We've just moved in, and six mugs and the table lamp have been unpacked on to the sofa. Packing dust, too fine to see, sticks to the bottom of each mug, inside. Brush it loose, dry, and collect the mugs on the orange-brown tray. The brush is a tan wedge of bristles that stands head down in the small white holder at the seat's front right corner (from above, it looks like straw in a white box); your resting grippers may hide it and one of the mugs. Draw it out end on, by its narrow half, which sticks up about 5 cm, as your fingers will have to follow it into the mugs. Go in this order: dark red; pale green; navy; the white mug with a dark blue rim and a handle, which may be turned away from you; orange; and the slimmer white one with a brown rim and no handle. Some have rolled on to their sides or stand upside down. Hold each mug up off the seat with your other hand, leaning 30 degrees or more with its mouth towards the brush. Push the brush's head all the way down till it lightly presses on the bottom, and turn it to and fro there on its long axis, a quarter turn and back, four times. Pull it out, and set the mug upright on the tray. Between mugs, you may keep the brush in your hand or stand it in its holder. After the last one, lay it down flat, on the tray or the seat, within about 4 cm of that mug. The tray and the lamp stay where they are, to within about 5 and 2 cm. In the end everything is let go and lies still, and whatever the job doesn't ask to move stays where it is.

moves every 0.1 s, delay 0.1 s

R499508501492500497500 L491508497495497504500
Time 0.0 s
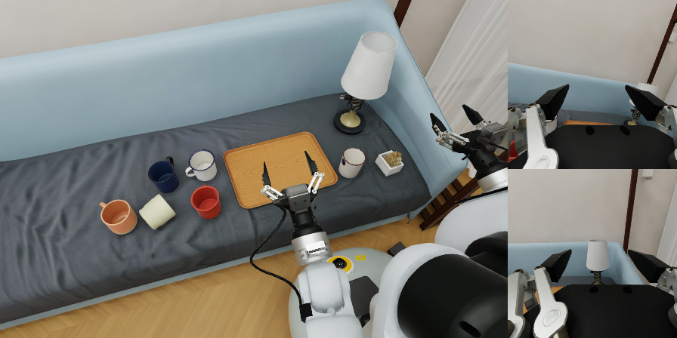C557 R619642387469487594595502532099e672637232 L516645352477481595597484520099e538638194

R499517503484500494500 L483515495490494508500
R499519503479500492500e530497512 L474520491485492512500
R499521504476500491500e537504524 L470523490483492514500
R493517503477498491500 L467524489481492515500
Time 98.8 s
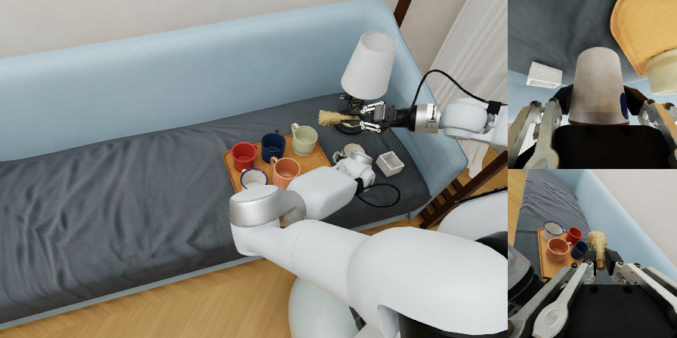C557 R561669402413536534511446583018e705625335 L579718407521566572410485540075e497635304

L442463508517503526490
L439468508516502527490
L437468510515501528490
R491507496 L437469510513500529490
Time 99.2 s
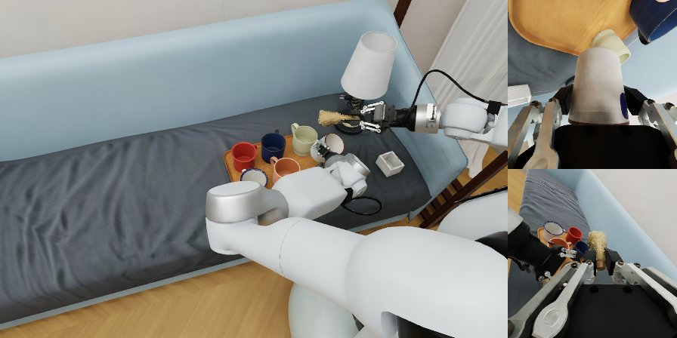C557 R561669402413536534511446583018e704626335 L553708408498554584426443535075e488627302

R482515492 L437469510512500529490
R475521487 L439471510510499528490
R474523487 L441473510509497528490
R478521488 L452477509507497523490
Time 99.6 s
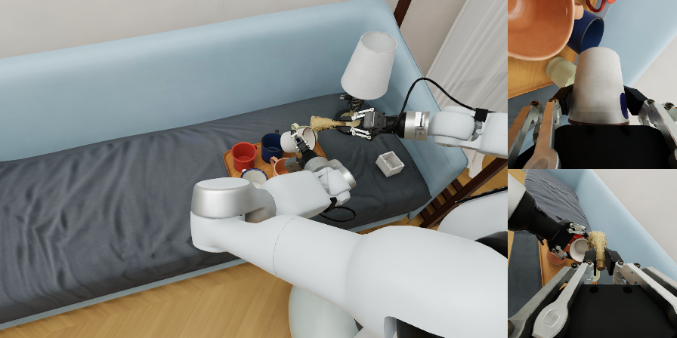C557 R553676399413536534511445583018e699630336 L528699409477538590456414525075e483622301

R482517491 L462481508505498517490
R491510495 L480485507503499509490
R497504498 L493489507503500503490e500492507
L502491507e501494507
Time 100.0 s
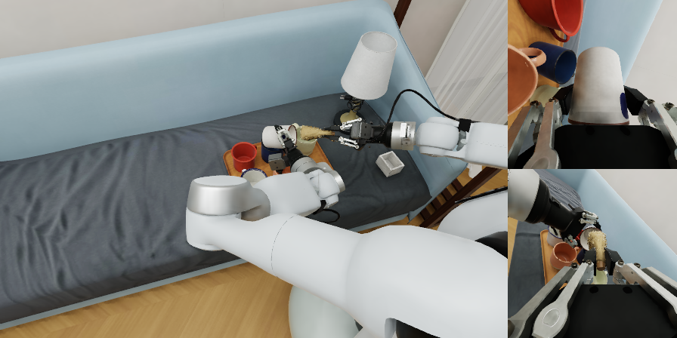C557 R548680396413536534510446583018e695634336 L518697410470532590469408522075e482620301

L503491506
L502490506
L501491506
L501492505
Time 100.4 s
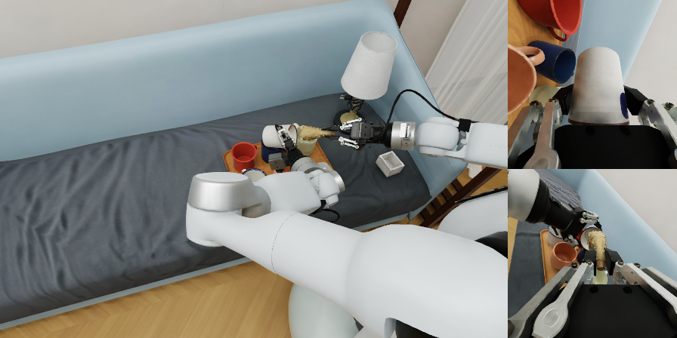C557 R548680396413536534510446583018e695634336 L518696410470531590469407521075e482619302

L501495503
L501497502
L501499501
hold
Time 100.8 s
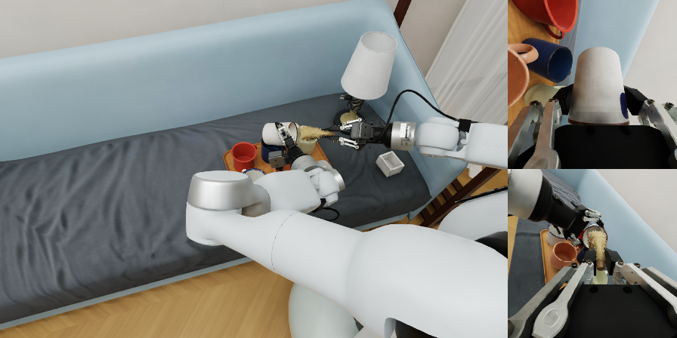C557 R548680396413536534511446583018e695635336 L518695411470530591469407521075e482618302

hold
hold
R494505502500501500490
R487510503501502500490
R478512505
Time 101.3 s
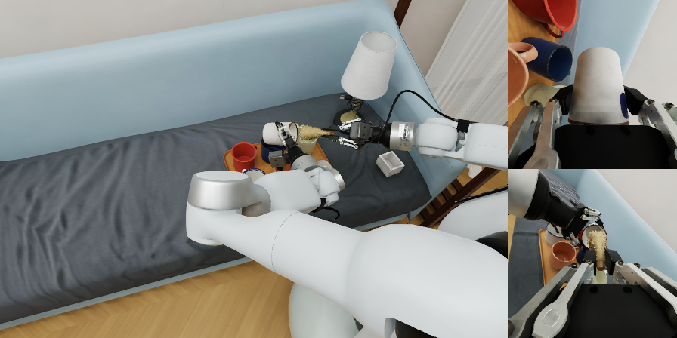C557 R547681398414536536512445583018e693636336 L519695411470530591469407521075e482618302

R473512507
R472510511
R472509512
R472510511
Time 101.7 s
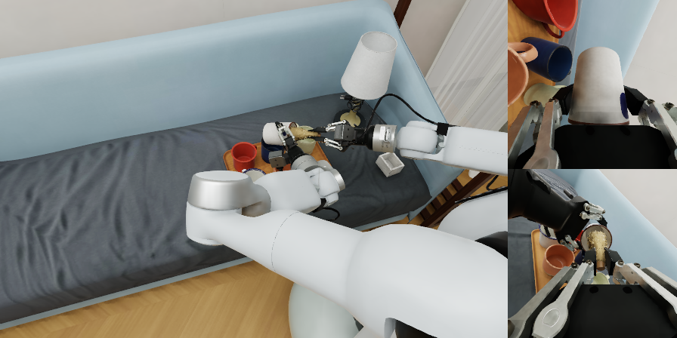C557 R537686401414536537512445583018e682641339 L519695411470530591469407521075e482618302

R472510512
R473509512
R474509512
R480508510
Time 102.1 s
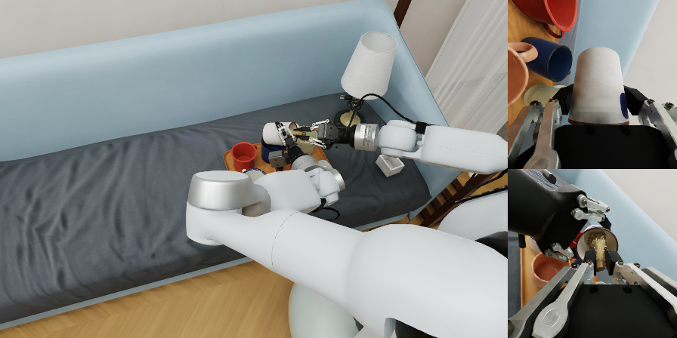C557 R526690406414535536512445583018e672644342 L519695411470530591469407521075e482618302

R484507508
R492504505e489504499
R497502503e495503498
R501501502 L502500500
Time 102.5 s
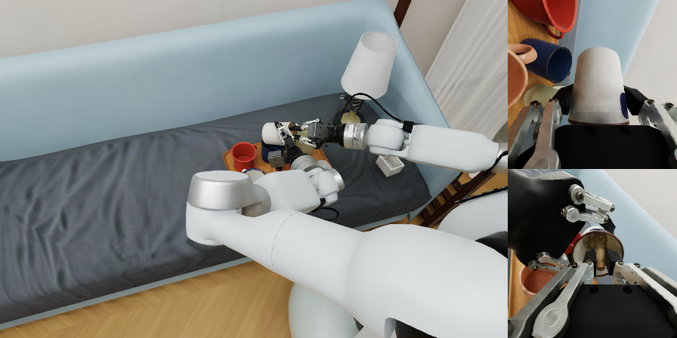C557 R522692407414535536512445583018e667646342 L518695411470530591469407520075e482618302

R501501502 L502500500
R501501502
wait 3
R501501501471512512490
R501501502442524524490
R501501502432529529490
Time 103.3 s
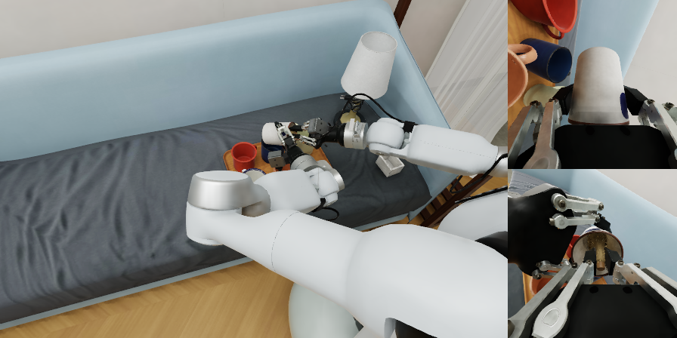C557 R522692407414536535532486594018e663650336 L518695411470530591469407521075e482618302

R500500502432529529490
R500499502432529529490
R499498501432530530490
R499498501489506506490
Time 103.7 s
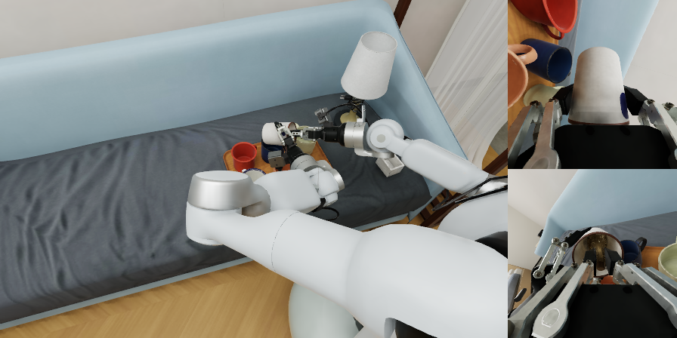C557 R523693407414537534549578538018e656659323 L518695411470530591469407520075e482618302

R499496501547482483490e536482539
R500497501569471471490e551469562 L503500499
R500498500570470469490 L503501499
R499498499568471470490 L503501499
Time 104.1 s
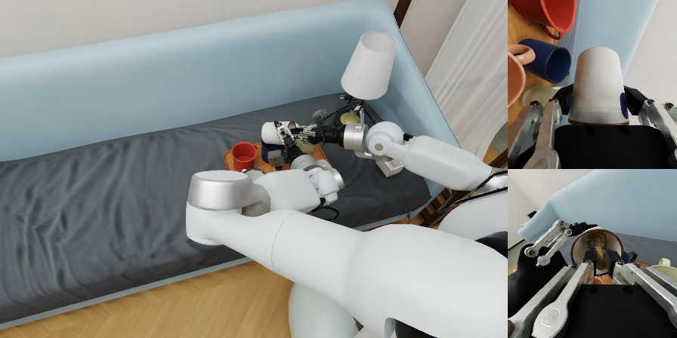C557 R522693407414536537541507591018e661654330 L517694412469530591469407520075e482618302

R500499499568471471490 L503501499
R501501500511495495490 L503501499
R502501502454518519490 L503501499
R501502501433528528490 L503501499
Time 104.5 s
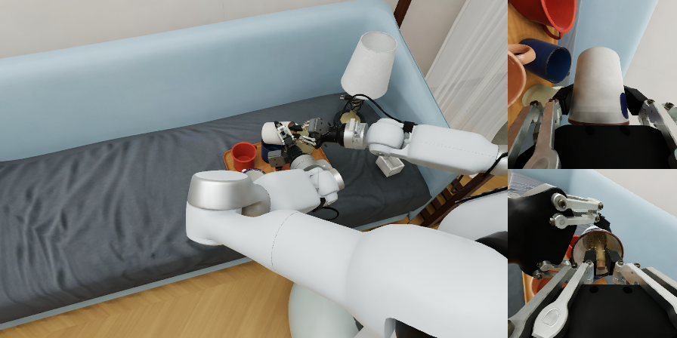C557 R522692407414536536533486593018e664649337 L518694412470530591469407520075e482618302

R501501501432529529490e468535446 L502501499
R500500501432529529490e461531444 L502501499
R499499500431529530490 L503501499
R499498501489505506490 L503501499
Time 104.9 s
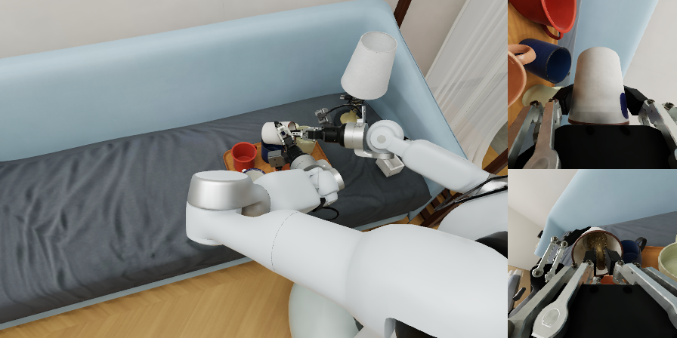C557 R522693407414537534549579538018e657658323 L518694411470530591469407520075e482618302

R500497502547482482490 L503501499
R501498501569472471490e546470559 L503501499
R500497500569471471490e537465557 L503501499
R500497499569470470490 L503501499
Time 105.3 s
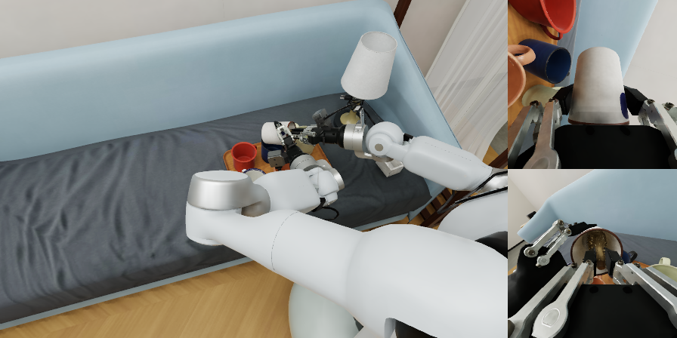C557 R523693407414536537546521586018e661655329 L517694411469530591470407520075e482618302

R500499500568471470490 L503501499
R500500501511495495490 L503501499
R501501501454518519490 L503501499
R501501501433528528490 L502501499
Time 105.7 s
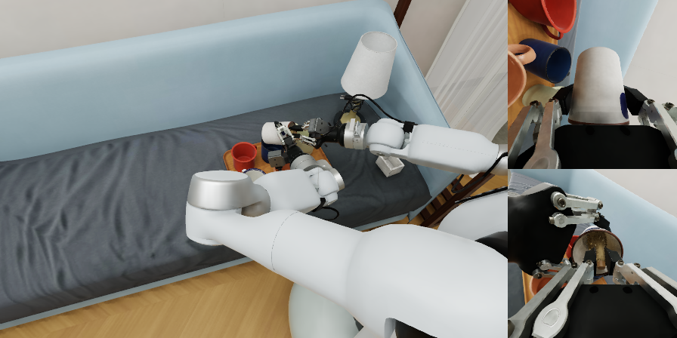C557 R522692407414536536533486593018e664649337 L518694411470530591469407520075e482618302

R501500501432529529490e469536446 L502501499
R500499501431529530490e461532444 L503501499
R499499501431529530490 L503501500
R499498501490505506490 L502501500
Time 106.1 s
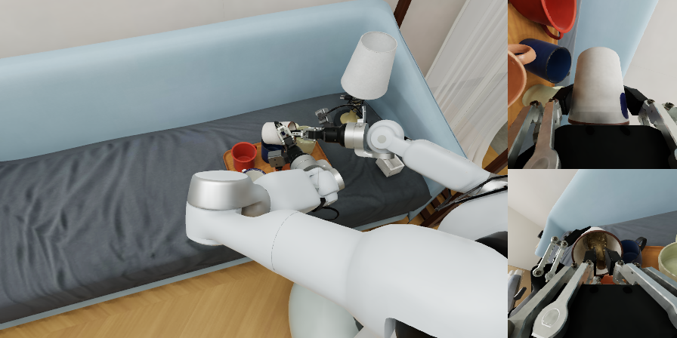C557 R523693407414537534549579538018e657658324 L518694411470530591469407520075e482618302

R499497502547482482490 L502501499
R501497501568472471490e545469558 L503501499
R500496500569471471490e536465557 L503501499
R499497499569470471490 L503501499
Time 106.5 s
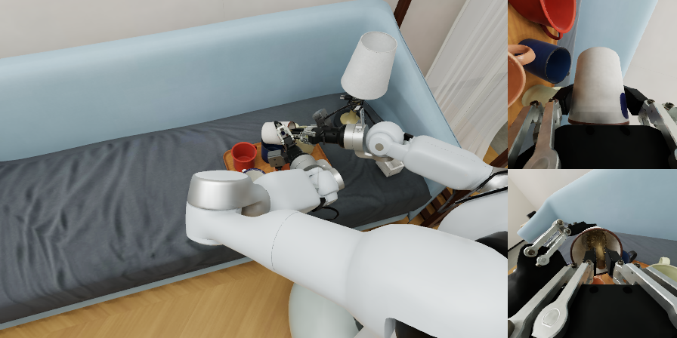C557 R523693407414535537542507590018e662654331 L518694412470530591469407520075e482618302

R499499499569471470490 L503501499
R500500500511495494490 L502501499
R501500501453518519490 L502501499
R501501501433528529490 L502501499
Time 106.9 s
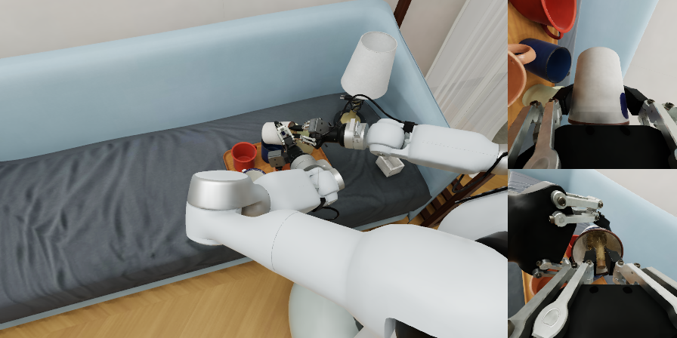C557 R523692408414536536527473592018e666647340 L518694411470530591469407520075e482618302

R500501500432529529490e470536445 L502501499
R500499501432529530490e462532445 L502501499
R499498501431529531490 L502501500
R499498501489505506490 L502501500
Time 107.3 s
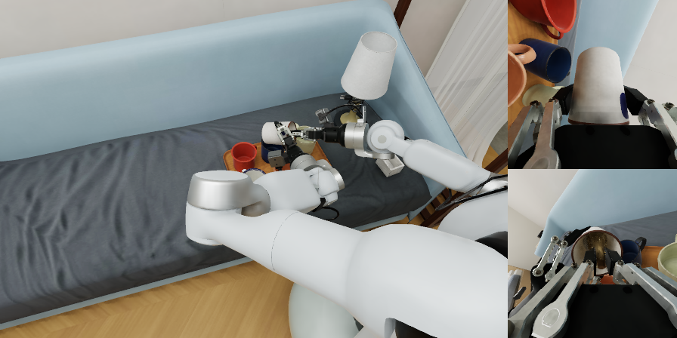C557 R523693406414537534549579538018e658658324 L518694411470530591469407520075e482618302

R499497503547482482490 L502501499
R501497502569472471490e544470557 L503501499
R500496500569471470490e535466556 L503501499
R499497499569470470490 L503501499
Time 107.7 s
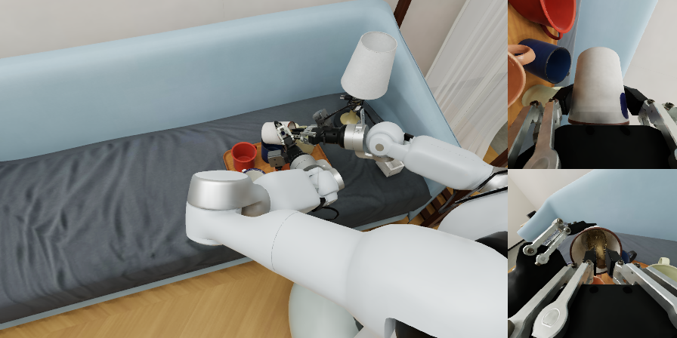C557 R523693407414536537542507591018e662653331 L518694412470530591469407520075e482618302

R499498499569471471490 L503501499
R500500499540483483490 L503501499
R501501500510495495490 L503501499
L502501499
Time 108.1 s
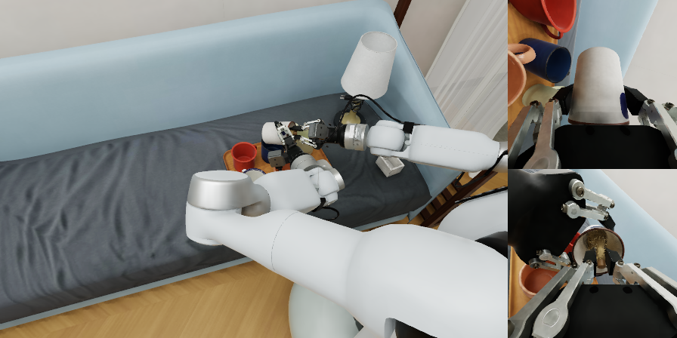C557 R523692407414535537513445583018e668644344 L518694411470530591469407520075e482618302

hold
hold
R517494494
R533487487
R547481480 L498502500
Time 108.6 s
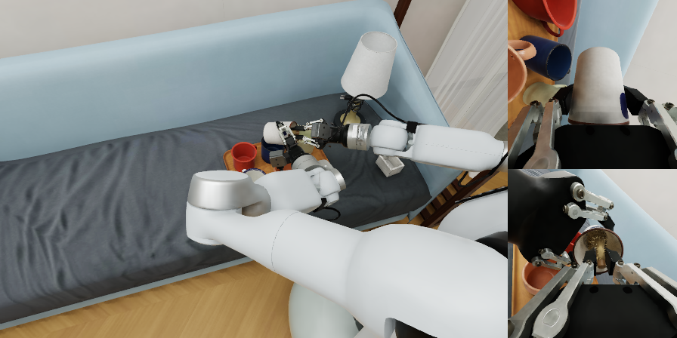C557 R527690406414535537513445583018e672643343 L519694411471530591469407520075e482618303

R550478477 L495502500e501491509
R550478476 L496501500e502489511
R548479477 L498497502
R541474492 L511503500499498489490
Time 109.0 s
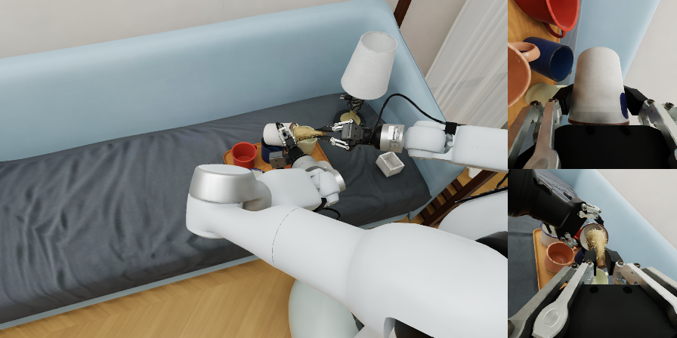C557 R548682398414535537513446583018e693634338 L519695411471530591469407521075e482617304

R534468508500498500490 L523511496497496478490
R527466516 L537515493496494470490e504504502
R524470517e517483496 L542519492495493466490e505508500
R513482507e509493496 L548519492494491464490
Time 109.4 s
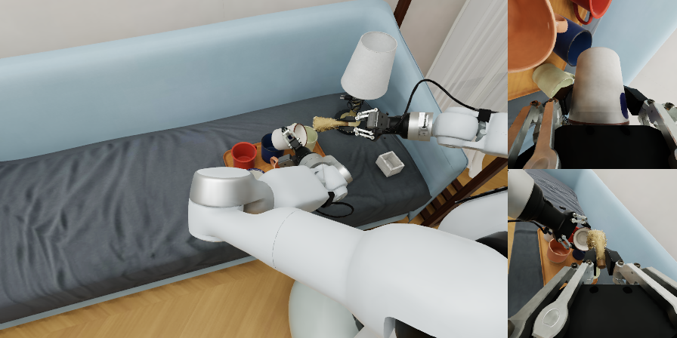C557 R560671402413535535512446583018e703626335 L531700410478544587435427521075e484620303

R505493502 L547520491493488463490
R499500496 L549522491491487463490
R499500497 L548524491490486464490
R499500497 L542529493490485468490
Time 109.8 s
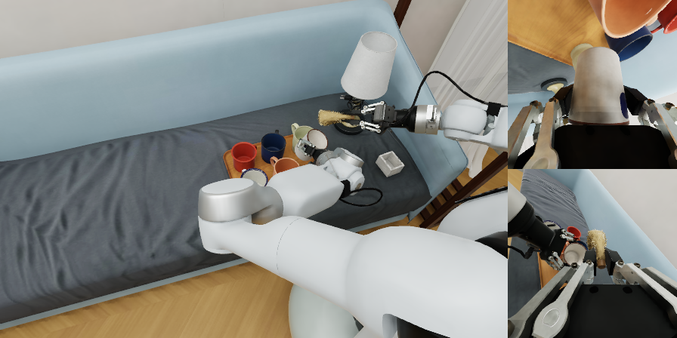C557 R562669403414535536512445583018e705625335 L550708407492562578405472512075e488628301

R499500497 L537535493489485472490
R499499498 L521542494493491484490
L507545497497496494490
L498541496498498499490
